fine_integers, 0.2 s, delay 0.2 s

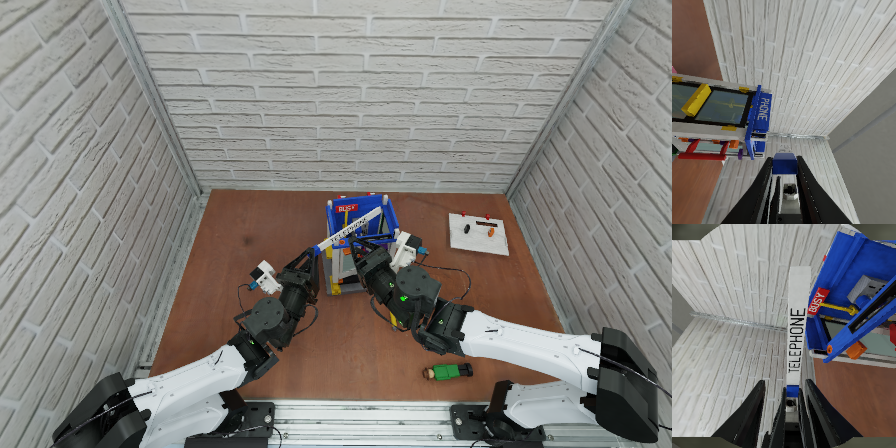R 282 25 308, 84 54 -7, 5 -21 -98, 41. L 280 122 273, 94 -32 10, -3 21 98, 21. Camera -121 68 897, 62 0 -78, 1 -100 1
28211,2463,30821,-15880,6719,-9055,4056,28032,12189,27331,11502,10069,8535,2142

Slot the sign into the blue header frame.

28246,1958,30154,-16095,6931,-9138,4118,28032,12189,27331,11502,10069,8535,972
